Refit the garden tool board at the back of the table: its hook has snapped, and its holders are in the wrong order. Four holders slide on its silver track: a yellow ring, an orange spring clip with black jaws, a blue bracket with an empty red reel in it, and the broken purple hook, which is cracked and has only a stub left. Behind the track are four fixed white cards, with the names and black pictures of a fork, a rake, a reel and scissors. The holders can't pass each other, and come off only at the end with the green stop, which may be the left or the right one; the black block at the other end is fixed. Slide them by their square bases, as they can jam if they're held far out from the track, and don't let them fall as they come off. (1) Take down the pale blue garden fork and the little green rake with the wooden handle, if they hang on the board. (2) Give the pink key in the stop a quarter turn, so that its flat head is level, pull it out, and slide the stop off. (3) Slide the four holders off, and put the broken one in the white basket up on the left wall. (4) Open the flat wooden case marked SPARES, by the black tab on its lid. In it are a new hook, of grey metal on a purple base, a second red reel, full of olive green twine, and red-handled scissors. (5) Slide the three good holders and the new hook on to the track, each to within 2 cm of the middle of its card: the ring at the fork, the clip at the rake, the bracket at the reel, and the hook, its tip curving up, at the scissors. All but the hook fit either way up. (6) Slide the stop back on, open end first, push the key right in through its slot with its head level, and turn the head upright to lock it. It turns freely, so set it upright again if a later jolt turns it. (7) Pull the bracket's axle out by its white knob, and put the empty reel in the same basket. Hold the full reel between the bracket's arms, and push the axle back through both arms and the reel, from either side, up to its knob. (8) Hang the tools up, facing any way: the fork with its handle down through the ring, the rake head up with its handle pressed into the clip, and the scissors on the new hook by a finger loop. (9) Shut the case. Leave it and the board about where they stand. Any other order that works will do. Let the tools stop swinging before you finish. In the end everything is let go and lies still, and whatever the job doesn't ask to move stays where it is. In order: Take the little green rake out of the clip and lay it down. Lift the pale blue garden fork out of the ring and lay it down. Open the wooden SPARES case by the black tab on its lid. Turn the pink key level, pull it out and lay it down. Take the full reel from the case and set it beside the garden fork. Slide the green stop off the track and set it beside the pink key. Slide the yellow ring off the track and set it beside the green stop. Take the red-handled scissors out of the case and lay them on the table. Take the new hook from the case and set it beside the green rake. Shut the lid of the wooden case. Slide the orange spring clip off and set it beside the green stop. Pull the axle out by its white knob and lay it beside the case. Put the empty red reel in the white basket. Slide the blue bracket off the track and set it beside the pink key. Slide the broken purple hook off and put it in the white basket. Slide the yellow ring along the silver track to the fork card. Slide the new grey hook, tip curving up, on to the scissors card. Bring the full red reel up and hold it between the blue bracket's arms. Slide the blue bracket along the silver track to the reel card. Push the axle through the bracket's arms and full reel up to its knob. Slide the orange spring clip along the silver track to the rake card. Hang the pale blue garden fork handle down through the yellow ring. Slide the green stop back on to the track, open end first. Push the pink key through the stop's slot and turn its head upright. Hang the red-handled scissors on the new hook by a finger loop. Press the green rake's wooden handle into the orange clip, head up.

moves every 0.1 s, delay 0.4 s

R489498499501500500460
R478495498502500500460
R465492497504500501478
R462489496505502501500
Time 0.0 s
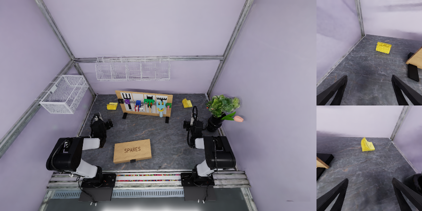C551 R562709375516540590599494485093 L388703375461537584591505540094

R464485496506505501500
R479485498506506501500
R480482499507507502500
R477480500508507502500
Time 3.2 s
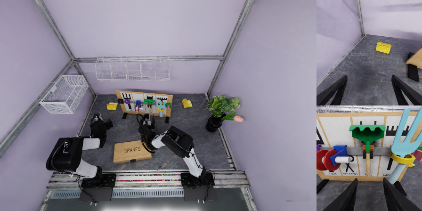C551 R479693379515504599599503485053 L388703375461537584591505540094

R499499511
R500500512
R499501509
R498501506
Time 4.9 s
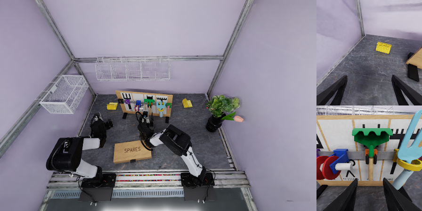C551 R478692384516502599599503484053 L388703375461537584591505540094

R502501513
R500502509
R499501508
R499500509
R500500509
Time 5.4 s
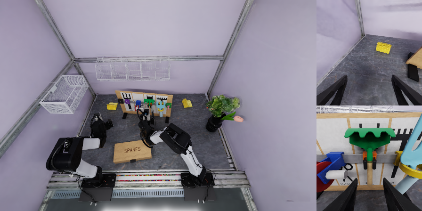C551 R479691389518502598598503482053 L388703375461537584591505540094

R501500509
R500501509
R499500508
R499500505
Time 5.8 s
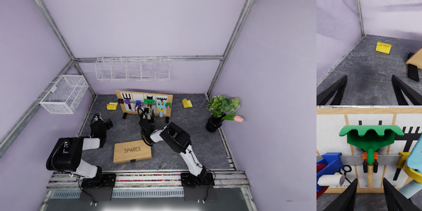C551 R479692392517502599598503483053 L388703375461537584591505540094

hold
R499501500500500500494
R499501499500500500494
R499500499500500500488
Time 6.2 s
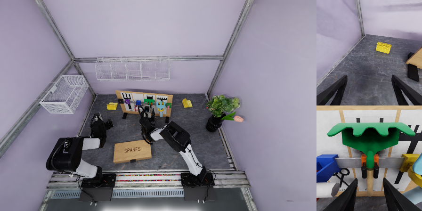C551 R480692395517502599598503483053 L388703375461537584591505540094

R499499499501500500488
R499499499501500500488
R500499499501500500488
R500498500501500501488
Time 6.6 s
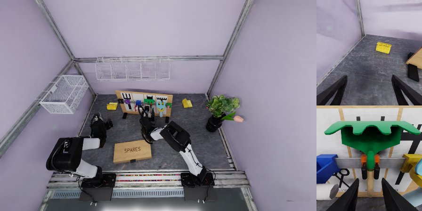C551 R480692395517502599599503483045 L388703375461537584591505540094

R500498500501500502488
R500498500501500501488
R500498500501500501489
R500499500500500501491
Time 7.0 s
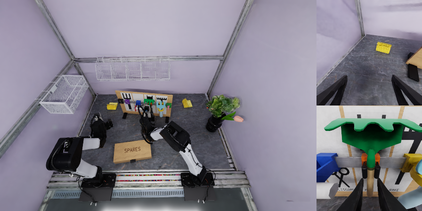C551 R480693395517502599599502483026 L388703375461537584591505540094

R500499500500500501495
R500499500500500501495
R500499500500500500495
R500499500500500500504
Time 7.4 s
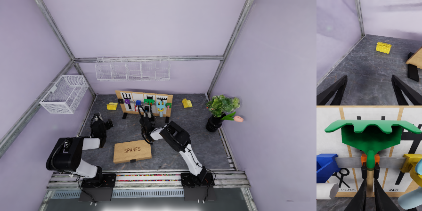C551 R480692395517502599599502483015 L388703375461537584591505540094

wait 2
R499499489
R498499479
R498500470
R496498462
R503495457497501503500
R514492457494503505500
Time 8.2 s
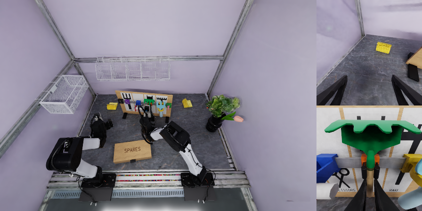C551 R480692395517502599599502483015 L388703375461537584591505540094

R520490467494504506500
R524496468491505505500
R526507466487505504500
R530516460483504502500
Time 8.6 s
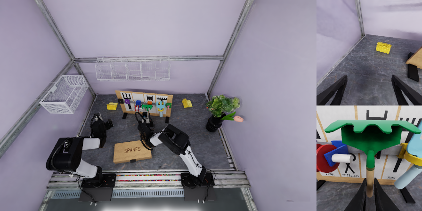C551 R478697383514505599599499486015 L388703375461537584591505540094

R524512470488504501500
R526514469487504500500
R528518465485504499500
R533519458483504499500
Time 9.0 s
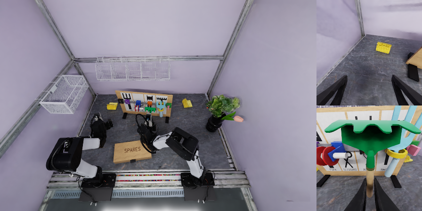C551 R482694373515515598599504484015 L388703375461537584591505540094

R526512467488503500500
R528515467487503499500
R530519464485503499500
R533520457482502499500
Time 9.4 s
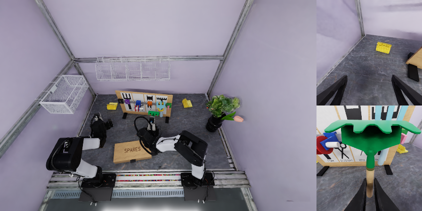C551 R487697363516528595598505482015 L388703375461537584591505540094

R527513467487502499500
R530514466487503498500
R532517463485503498500
R536518456483502498500
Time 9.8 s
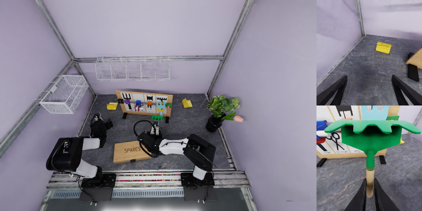C551 R492700353516541590598506480015 L388703375461537584591505540094

R530512467487502498500
R532513467486503497500
R534515464484503497500
R535516461484502497500
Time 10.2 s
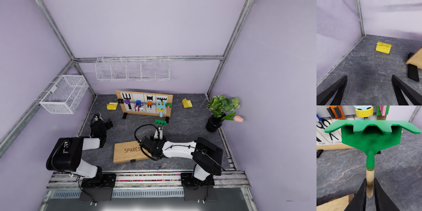C551 R497703343515553583598506479015 L388703375461537584591505540094

R537515460481502498500
R539515461478502498500
R539515464475502498500
R539515467473502498500
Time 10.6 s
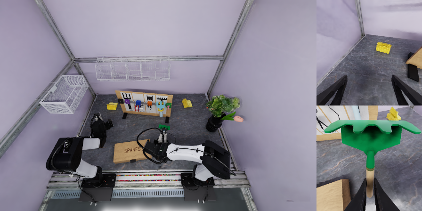C551 R503705333514565575597506477015 L388703375461537584591505540094

R539515470472502497500
R538516469471501497500
R536515467471498497500
R535515465470497498500
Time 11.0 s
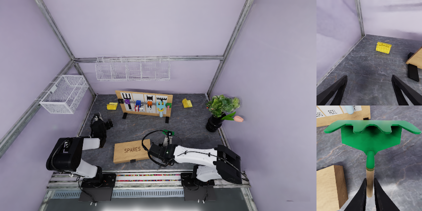C551 R508706323510577562597507476015 L388703375461537584591505540094

R535514464470496498500
R534514463470496498500
R532516462471495499500
R530517462472495499500
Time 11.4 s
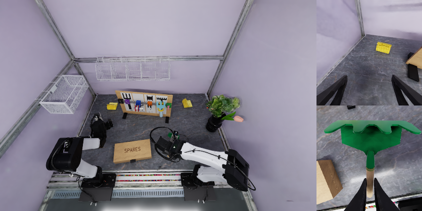C551 R516707317507592538595505469015 L388703375461537584591505540094

R523522468479495499500
R515523474485494498500
R510523480490495498500
R508520486494496498500
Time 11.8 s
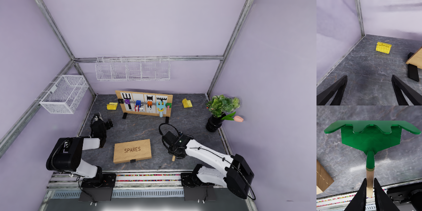C551 R523708311504599513594501466015 L388703375461537584591505540094

R507516490496497498500
R507514491497497497500
R507513492497498497500
R508514491497498497500
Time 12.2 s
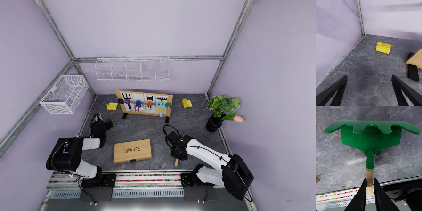C551 R526713306503600500595497469015 L388703375461537584591505540094

R509514491497499497500
R510512491497498497500
R509509491497498497500
R509506491497498496500
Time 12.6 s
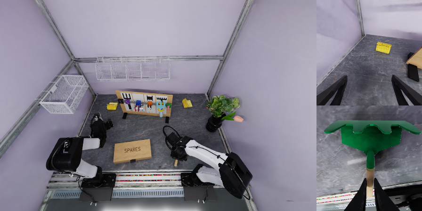C551 R526717305502600500595498470015 L388703375461537584591505540094

R510505490496499496500
R511505490496499496500
R511504490496499496500
R510504490497499496500
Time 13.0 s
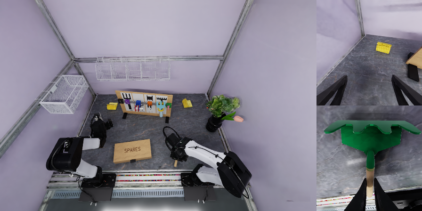C551 R526719306501600501595499470015 L388703375461537584591505540094

R508502492497499497500
R506501495
R504500496
R503500498
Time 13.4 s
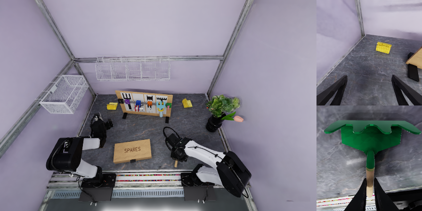C551 R527720305502600499596497470015 L388703375461537584591505540094

hold
hold
hold
R499500502
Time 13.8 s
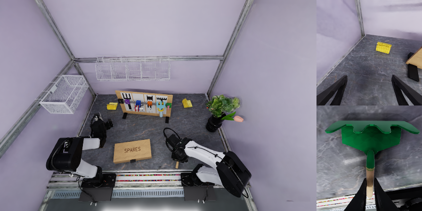C551 R528720303505600497596495471015 L388703375461537584591505540094

R499500502
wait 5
R499500501501500500526 L510498500502502500489
R499500501501500500526 L520495500504503500489
R499491501501500500516 L533491499506505501494
R499483500 L538487499509505501500
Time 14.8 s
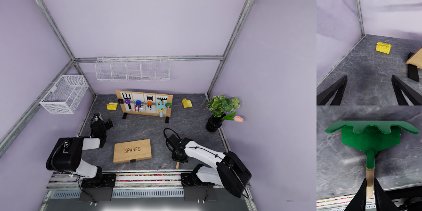C551 R528720303505600496596494472015 L388703375461537584591505540094

R500475500 L538483499511504500500
R499471500 L536480499513503500500
R501470498 L536480499513503500500
R502471496 L536482499513503500500
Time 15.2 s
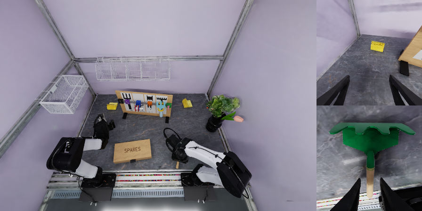C551 R529720303505600497596495472040 L397703375466536587594505534083

R503480495497501498500 L536484499512502500500
R503488495497501498500 L535485499511502500500
R504495495497501498500 L535483499511502500500
R502496497 L535482500512502500500
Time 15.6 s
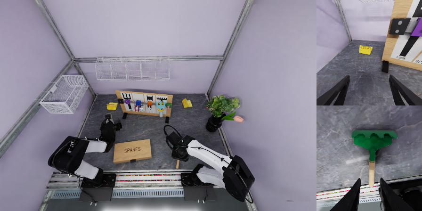C551 R528712304503600500596497471040 L412699375475526593597503525083

R500496498 L537480502512503500500
R499496499 L538478504513503500500
R499496500 L539476504513503500500
R499497500 L540477503512502500500
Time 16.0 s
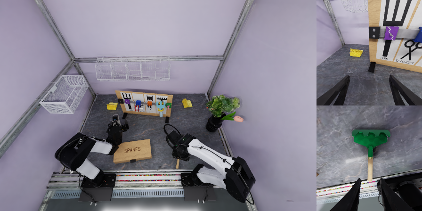C551 R528709303505600498596495471040 L426697374482518597598501518083

L540479502510502500500
L539480502509501500500
L539482501507500500500
L539485501506499501500
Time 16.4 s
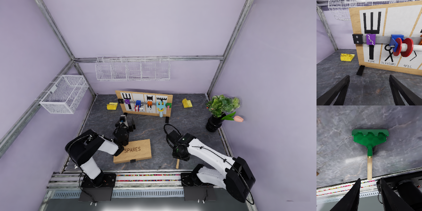C551 R528708303505600497596494471040 L440693375489509599599500511083

L539486501504499501500
L539488501504499501500
L539489501503499502500
L540493501502499503500
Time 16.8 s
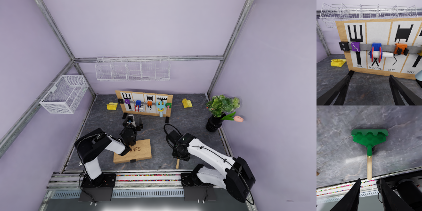C551 R529707303505600497595494471040 L455688375494501600600498506083

L540493501502500503500
L540494501501500504500
L541495501501500504500
L543496500501500505500
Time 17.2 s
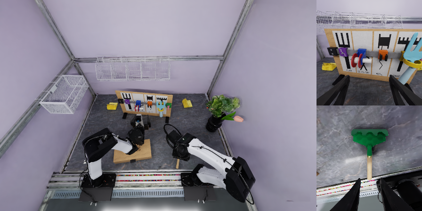C551 R529708303505600497595494471040 L469682375497495600600496503083

L542497500501500505500
L528501501500499506500
L524501504500499505500
L522502506500499505500
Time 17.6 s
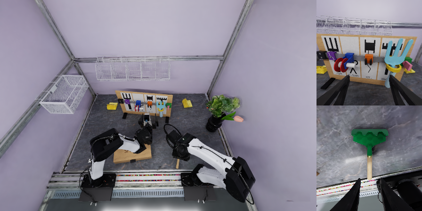C551 R528707303505600497595494471040 L483678374498491600600495501083

L525501507500500505500
L522502506499500505500
L520503504499501505500
L515505503499500505500
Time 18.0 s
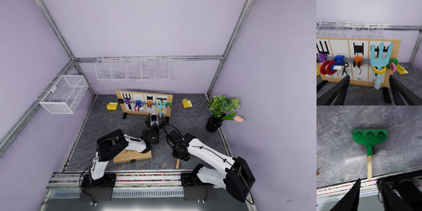C551 R528707303505600497595494471040 L493675374500489599600496500083

L509507506499500505500
L506508508499500505500
L505507510499500504500
L507505511499500503500
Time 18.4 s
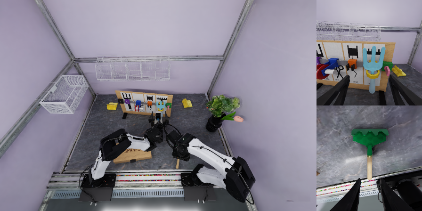C551 R528707303505600497595494471040 L499673376500488599600496499083

L506505513499500503500
L505506513499501503500
L504507510499501504500
L505507507499501504500
